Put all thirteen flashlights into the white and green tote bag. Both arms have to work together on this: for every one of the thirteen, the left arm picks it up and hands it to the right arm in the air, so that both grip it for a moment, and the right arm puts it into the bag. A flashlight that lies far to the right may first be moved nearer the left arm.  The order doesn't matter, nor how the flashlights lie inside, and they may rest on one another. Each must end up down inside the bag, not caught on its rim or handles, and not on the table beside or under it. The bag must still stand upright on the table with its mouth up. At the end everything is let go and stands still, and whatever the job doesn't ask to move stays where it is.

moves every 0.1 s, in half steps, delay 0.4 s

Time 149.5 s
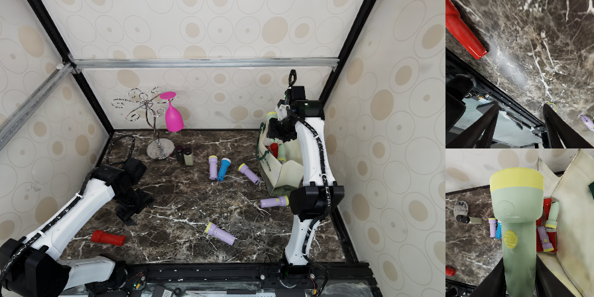C550 R551649392481588543598522498035 L428684324509599495558499581069

R546534527499508480490 L439524464500478524500
R546532529499508480490 L437524458500476522500
R540534525497508484490 L451518463497482518500
R538536521495508484490 L460516467495486516500
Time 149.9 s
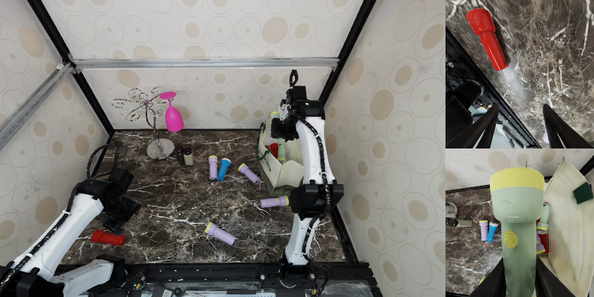C550 R556650394489589544599514497035 L417688320498600501542500591069

R536538522495506486490 L462518469493488517500
R536538522493506486490 L462518467493488515500
R535540520493506486490 L466516466493490515500
R533542520493508486490 L470514466495490512500
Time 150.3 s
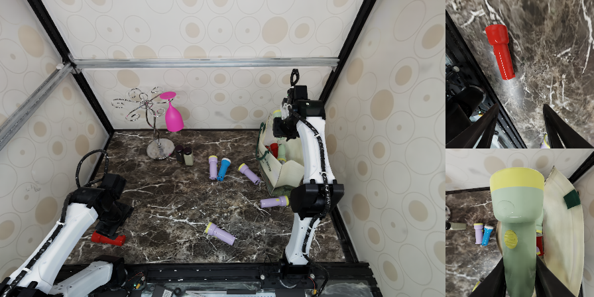C550 R559650396493588547599510496035 L410690318492600505532498595069

R531538518493508488490 L472516466493492513500
R531538518493508488490 L472516466493492513500
R531540516493508488490 L472516468493492513500
R531540516491506489490 L478514469491494511500
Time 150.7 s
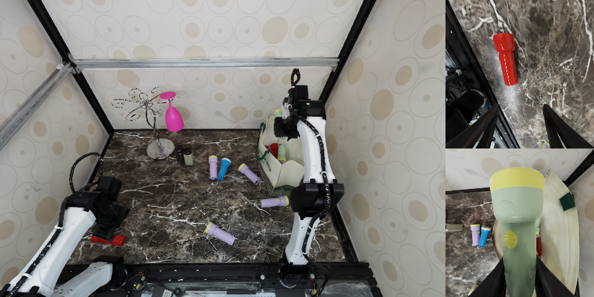C550 R560650397496588548600507496035 L406691317488599507527497596069

R529540514491506491490 L482512473491496509500
R527538514491506491490 L486512473489500509500
R525538512491506491490 L488512473488500507500
R523538512491506491490 L490512473488500507500
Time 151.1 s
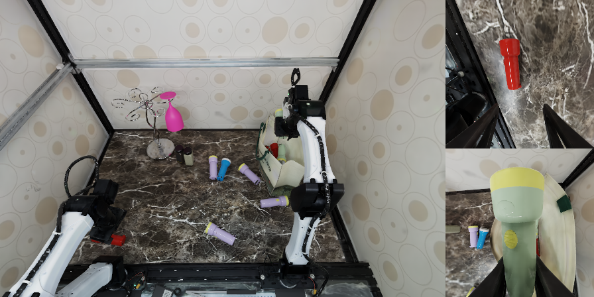C550 R561650397497587549600505496035 L404692316485599508522496597069

R521534511491506493490 L490512473488500507500
R515526507494504494490 L492508476490500507500
R508512501 L495504482492500505500
L497502486494500502500
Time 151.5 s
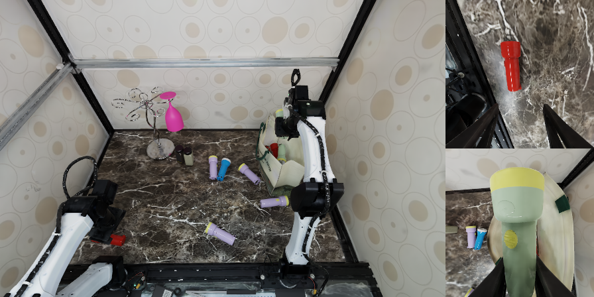C550 R563651398499588548600504495035 L403693315484598508521496598069

L497500490
L500500494
hold
R498498498
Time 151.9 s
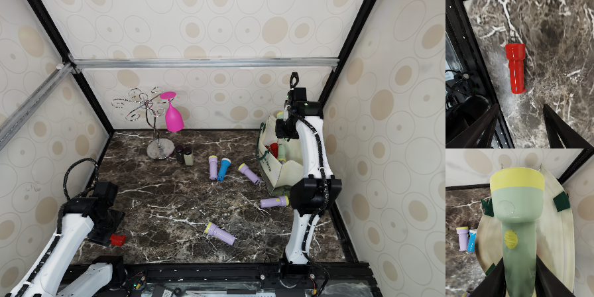C550 R565655399503589545600500493035 L402694314482598505521499598069

hold
R498496498
R498494500
R498494500
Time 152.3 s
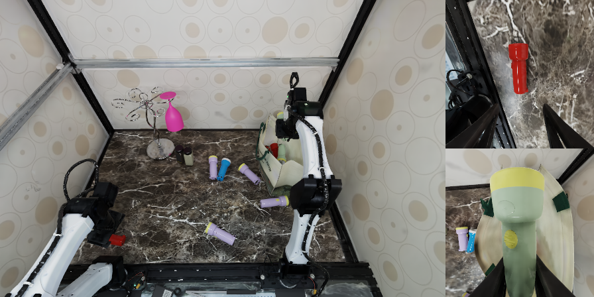C550 R565655399503589545600500493035 L402694312481598504521500598069

R498494500
R498494498
R498494500
R498494500
R498494500
R498496498
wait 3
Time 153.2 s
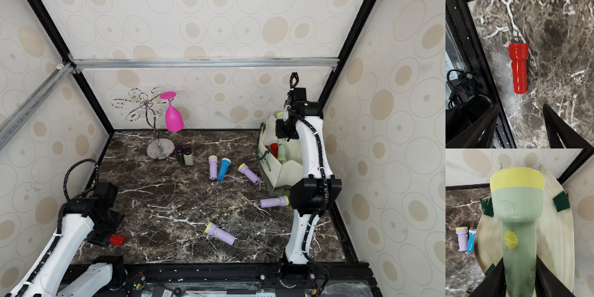C550 R565655399503589545600500493035 L402694312481598504521501598069

R496526500496500504490 L492524503500498500500
R494552502490500507490 L484548503500494500500
R492576507487498509490 L478572504500494500500
R489582511489498513490 L477578510504496500500
R491586517489498513490 L479576519508500499500
R493592519487500515490 L482576525510502501500
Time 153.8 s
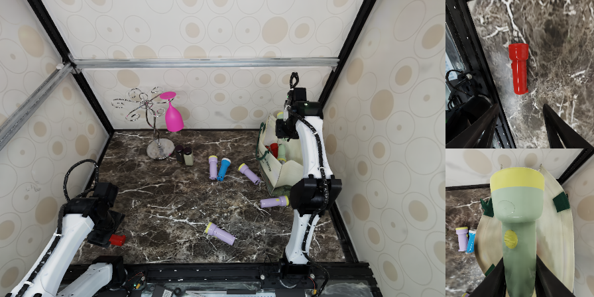C550 R565657399503590544600500493035 L401695312481598503520501598069

R495594520487500515490 L486564529510504501500
R497606520485498515490 L488554529510504501500
R495614516481498515490 L490530529510504501500
R493614515481498515490 L494514524510502499500
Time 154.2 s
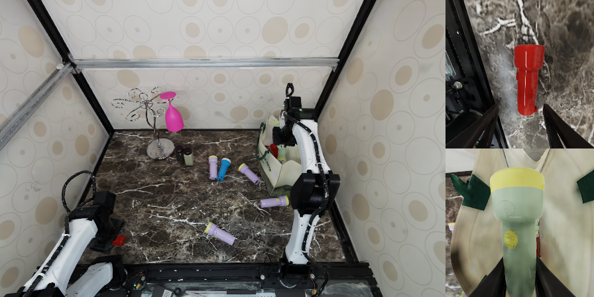C550 R564668399499593537600504494035 L398708310481598500516503599069

R487612515483498515490 L497506518508502499500
R483610511481496515490 L499504510
R481608509481496515490 L500504506502502500493
R478608508481498515490 L502504504502502498493
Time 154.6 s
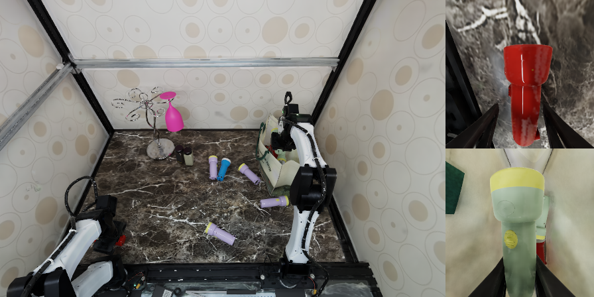C550 R564681401493595530599509493035 L396716312481598501517502599069

R480594503483498513490 L502504502500500498490
R480580499485498513490 L502504500500500498494
R484556495489498511490 L502502500500500500489
R485540493491500509490 L500502500500500500492
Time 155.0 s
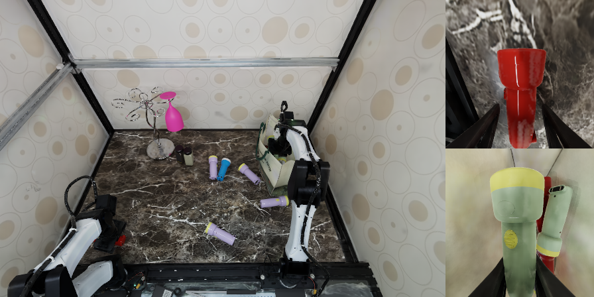C550 R562695403488597522599514494035 L396716313481598502517501598065

R489528493492500507490 L500500500500500500495
R491528491492500505490
R491528489492500505490
R491528489492500505490
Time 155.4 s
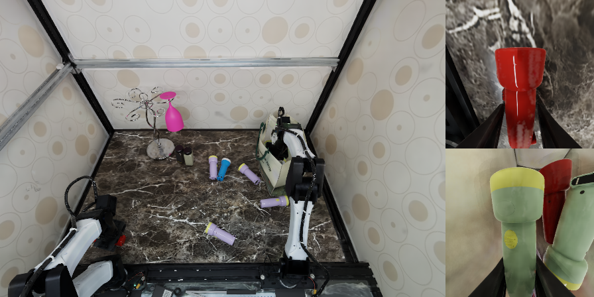C550 R560703405484597518598517494035 L396716313481598502517501598051

R493528488490500505490 L500500500500500500472
R495522490492500505490 L500500500500500500472
R498512494 L500500500500500500486
R498500496 L500500500500500500486
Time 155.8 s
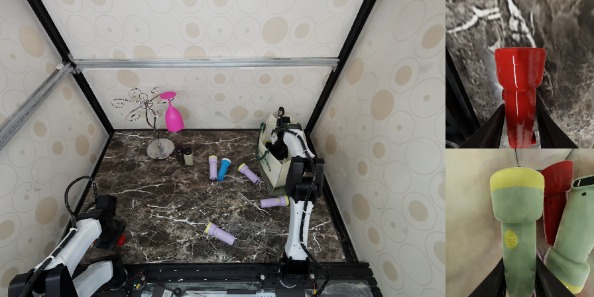C550 R560704405483597519598518494035 L396716313481598502517501598049

R498500496 L500500500500500500486
R500500496498500500514 L504470498
R500500496498500500511 L506440498
R500500496498500500508 L506432502
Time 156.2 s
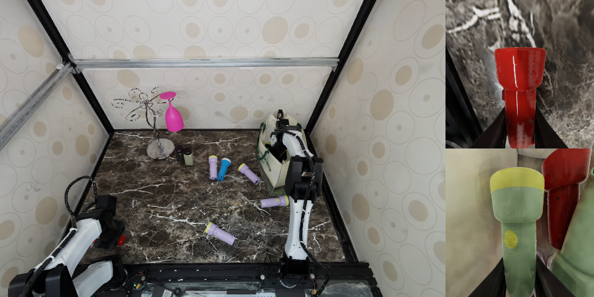C550 R559707404482597516598520494035 L396716313481598503517501598035

L513418507502502498490
L522418500498504494490
L528410500495504490490
L522430498497502492490
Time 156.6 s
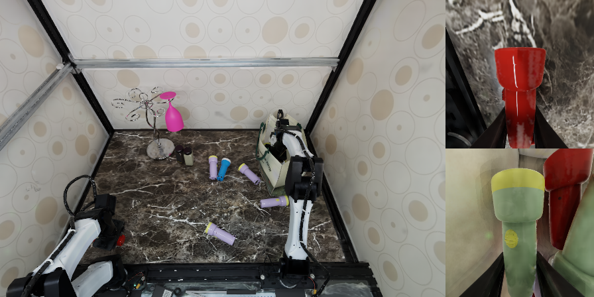C550 R559707404481597516598520494046 L396713313481598503518500598035

R510466493504502494500 L540422505497508484490
R519434489507502491500 L561412512496516476490
R529392478513502485500 L580388527500524470490
R536348473521502481500 L588382532502526466490
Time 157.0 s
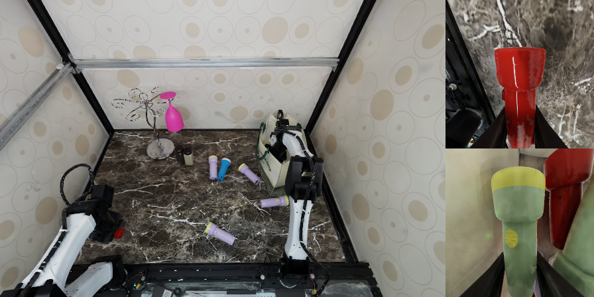C550 R559707404481597516598520494045 L399700316484599506522498598035

R533360482523502484500 L563422512496518474490
R532354474523502482500 L565426508496518472490
R531362462519502481500 L571416509498522470490
R529354450519502479500 L588394526506528466490
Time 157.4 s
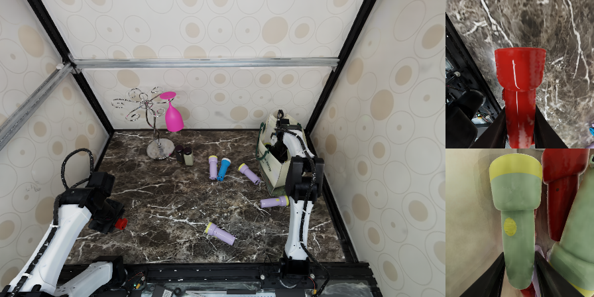C550 R560703401483598514598518493045 L408685321495599510532492594035

R524336444520502477500 L597390535509532463490
R519352455521500479500 L569430517504524472490
R515382463517500483500 L540464499499514482490
R510422467509500485500 L517488489497506490490
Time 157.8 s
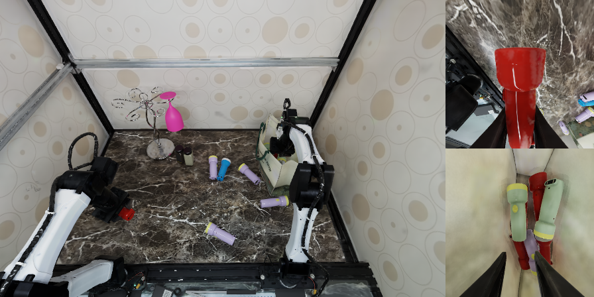C550 R563685397489597522599513493045 L418673325510599508541488590035

R506446474505498488500 L509490489498504494490
R505450480507498489500 L508490495
R507448483509500491500 L506490498
R507448487511500491500 L504490500
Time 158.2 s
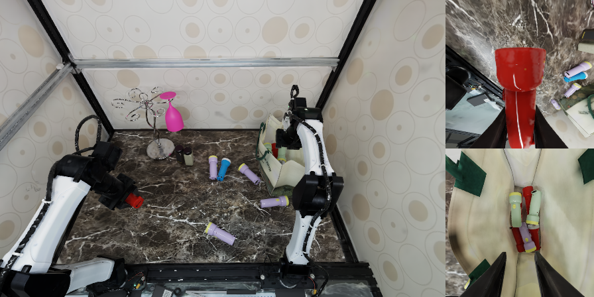C550 R565666392496595530599507492045 L427663329522597510549480585035

R505446488511500491500 L502492502
R505448488511500491500 L502494502
R505448488511500491500
R505456490511500491500
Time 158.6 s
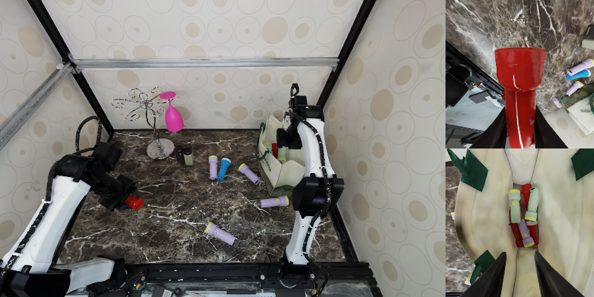C550 R565663390498596529600505492045 L428662328524597508549481585035

R505460492511500491500
R506464494510500493500
R506464494512498493500
R506464496512500493500
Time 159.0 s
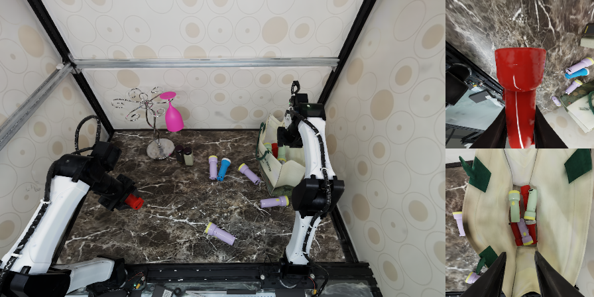C550 R565660389499595530600504492045 L428662328525596509550480584035

R506468496512500493500
R504470496510500495500
R502478498508498497500
R502490502
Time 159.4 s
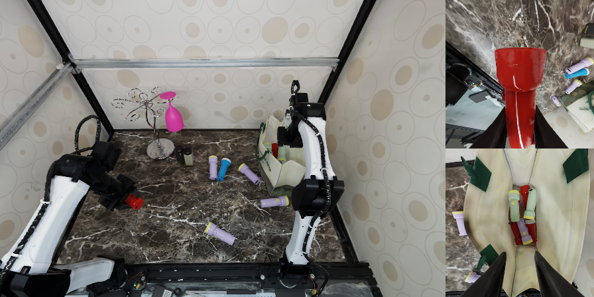C550 R565659389500595530600503492045 L428662328525596509550480584035

R500498506
R500500506
R500500506
R500502506
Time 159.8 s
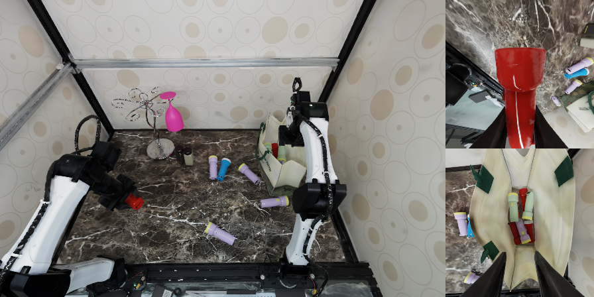C550 R566655387501594533600501493045 L428662328525596509550480584035

R500504504
R500504504
R500504504
R500506502
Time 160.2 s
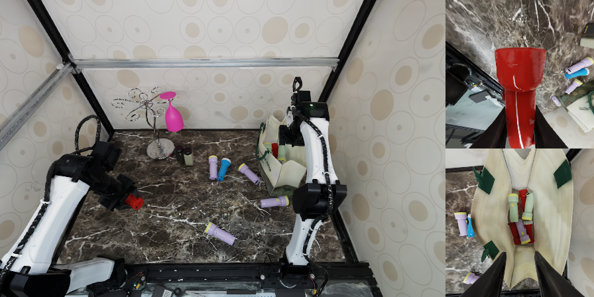C550 R566655387502594534600501493045 L428662328525596509550480584035

R500506502
R500508500
R500508500
R500508500
R500508500
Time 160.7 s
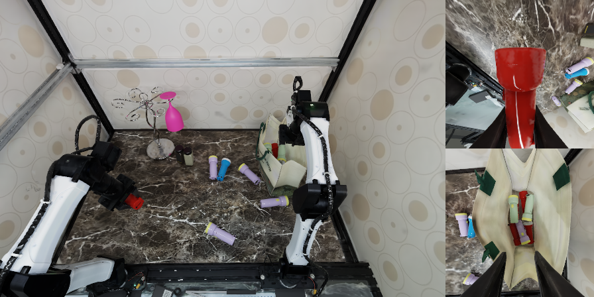C550 R566654388502594535600501493045 L428662328525596509550480584035

R500508500
R498508500
R498508500
R500506500
R500504500
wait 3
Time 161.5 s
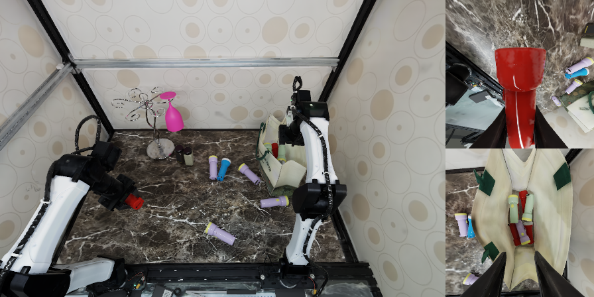C550 R566654388502594535600501493045 L428662328525596509550480584035

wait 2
R500500498500502500526 L523498512505508492490
R500500498500502500526 L548494525509516483490
R500500498500500500514 L571492537514522473490
L583488546518526469490
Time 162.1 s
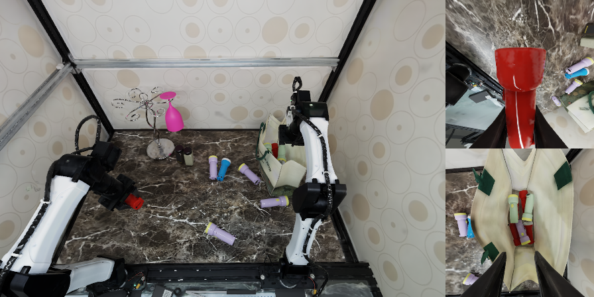C550 R566655388502594535600501493045 L428662328525596509550480584035

L588484548522528464490
L590482550523528462490
R482492499501498510500 L592482550525528462490
R462488499501496520500 L594482552525528462490
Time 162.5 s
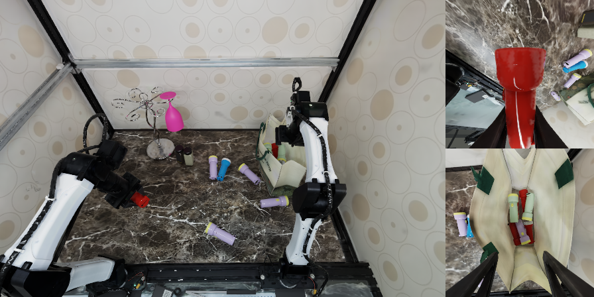C550 R566655388502594534600501493071 L434661331531595509554474580035

R444484498500494530500 L594484550527530462490
R428482499499492536500 L594488550527530462490
R422482497497490540500 L594488550529528462490
R419486494495490542500 L594484550531528462490
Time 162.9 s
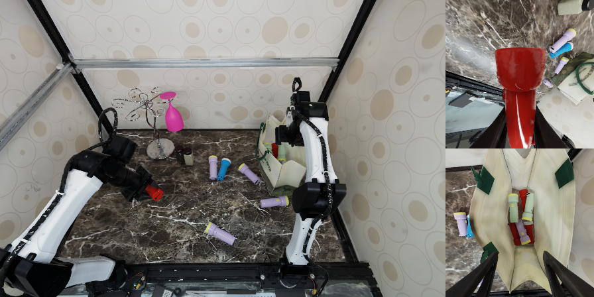C550 R565655388501594534600502494071 L446660337547588513559459570035

R417486490495490544500 L594480552533526462490
R417482490497490544500 L594478552535526459490
R415480490497488546500 L596476551537524459490
R415480488497488546500 L596474551537524459490
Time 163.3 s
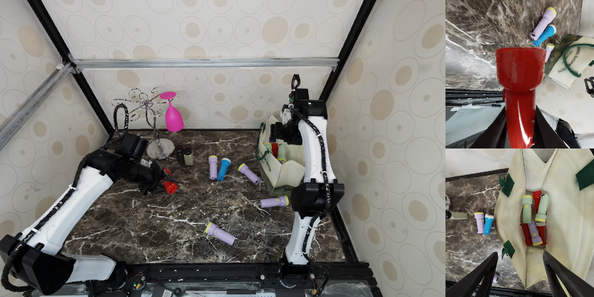C550 R557653389486593535599516497071 L459659343561578515559443557035

R417476488499488546500 L596470551539522459490
R417470488503490546500 L594466552539520457490
R417458486507490548500 L592466550541520457490
R417448482511490547500 L592462550543518457490
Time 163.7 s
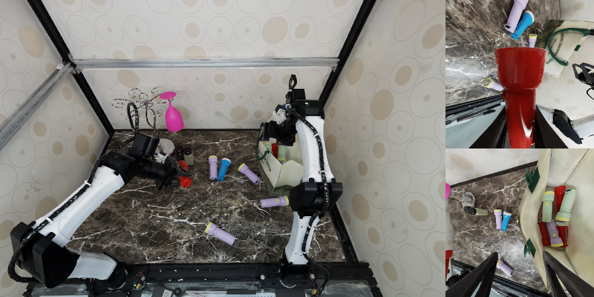C550 R546652388466589532594535501071 L472658350574566516555428542035

R419438482513490549500 L592460550545518459490
R419438482513490549500 L592456548545516459490
R419442486513490547500 L589454546547514457490
R419448488513490547500 L585452544549514456490
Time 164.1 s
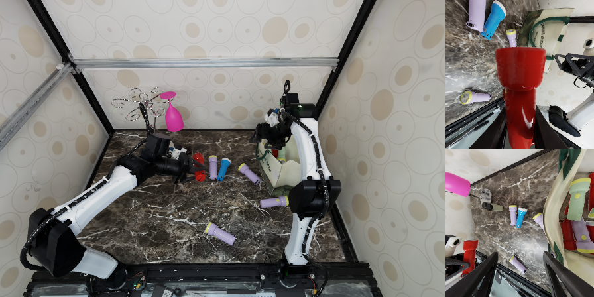C550 R535654386449582526585553502071 L485658357584551518546415526035

R419454494513492541500 L583450542551512456490
R426458497512492535500 L577450537549510458490
R444456502514494527500 L558446526542508465490
R452464505513496521500 L533438516534506472490
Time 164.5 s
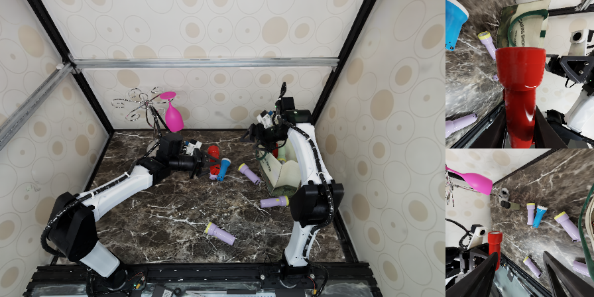C550 R525651384433570525573568505071 L499657364592535519534406510035

R458470505513498515500 L513432511528502476490
R458474503513498513500 L505434508525502480490
R470470500513498511500 L502448504521502485490
R476470502511498509500 L502454504517502487490
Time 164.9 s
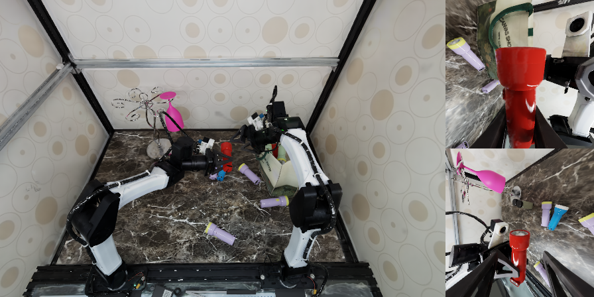C550 R515652384424560524563577507071 L510659369596522519523403497035

R482468503513498507500 L502458502517502489490
R478472502510498505500 L500462502515502489490
R478478500510498505500 L500470502511502491490
R480484501508498505500 L500480500508502495490
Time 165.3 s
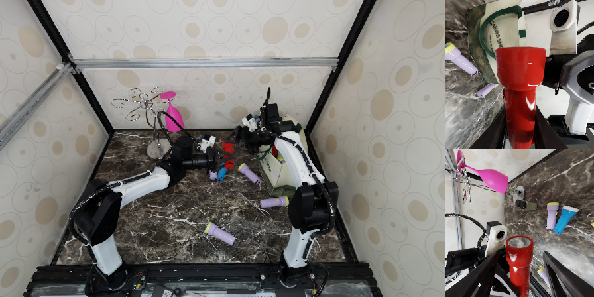C550 R510653385422558524561579507071 L511656369597516520518402492035

R482488503508500503500 L500488498
R486484503508500503500 L500496498
R488482503508500501500
R494482500506500502500
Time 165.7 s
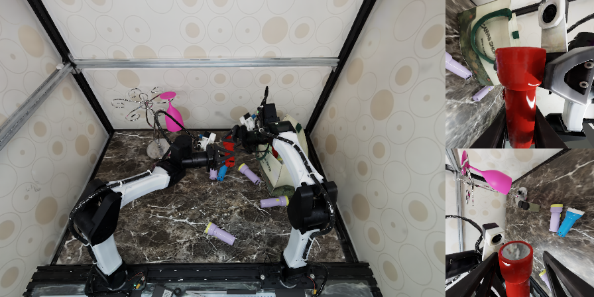C550 R507653386421556525559580509071 L511652370597511520514402487035

R496482500506500502500
R498482502506500502500
R498482502506500502500
R498482500506500502500
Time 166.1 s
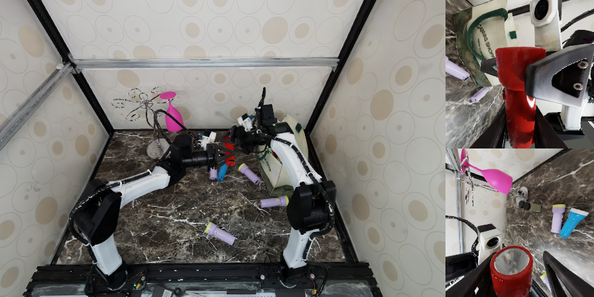C550 R505654386421555525559580509071 L511651370598510519513402485035

R498482500506500502460
R498484500506500502460
R500486500504500500477
R504492502502502498487
R504492502502502500487
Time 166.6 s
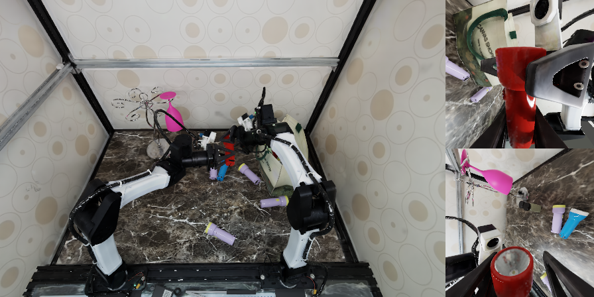C550 R505653386420555525558581510062 L511651370598510519513402485035

R504494502502502500487
R504494502
R502494500
R502496500
